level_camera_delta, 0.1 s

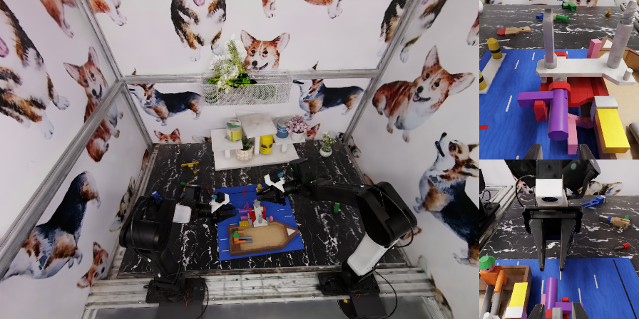R 70 702 431, -96 27 -12, -12 1 99, 18. L -41 778 405, 95 28 11, 12 -1 -99, 27. Camera 863, -1 75 66, 100 2 0

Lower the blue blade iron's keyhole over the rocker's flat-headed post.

R500500500500500500500 L500500500500500500499
